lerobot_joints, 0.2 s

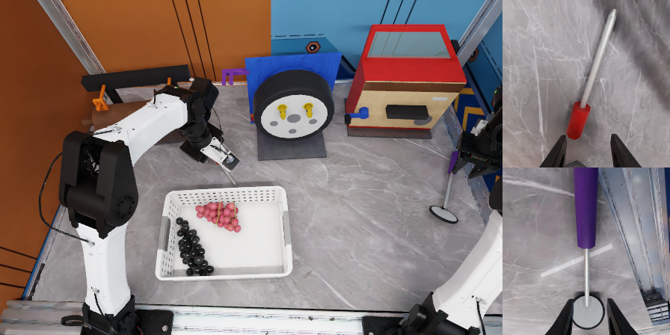R joints -26 129 114 -84 2 1, 358 -487 74, -16 5 -99, -46 -89 3, 34. L joints -18 126 102 -60 1 109, 429 159 43, 10 -6 -99, -79 61 -11, 43. Camera -5 -11 720, 50 7 -86, 3 -100 -6
{"right_j1.pos": -25.9, "right_j2.pos": 128.9, "right_j3.pos": 114.4, "right_j4.pos": -83.6, "right_j5.pos": 1.7, "right_j6.pos": 1.5, "right_grip.pos": 34, "left_j1.pos": -18.2, "left_j2.pos": 125.9, "left_j3.pos": 102.2, "left_j4.pos": -59.6, "left_j5.pos": 1.3, "left_j6.pos": 109.1, "left_grip.pos": 43}

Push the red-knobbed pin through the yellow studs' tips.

{"right_j1.pos": -25.9, "right_j2.pos": 128.9, "right_j3.pos": 114.4, "right_j4.pos": -83.6, "right_j5.pos": 1.7, "right_j6.pos": 1.5, "right_grip.pos": 33, "left_j1.pos": -18.7, "left_j2.pos": 128.2, "left_j3.pos": 98.8, "left_j4.pos": -51.2, "left_j5.pos": 0.8, "left_j6.pos": 107.9, "left_grip.pos": 43}
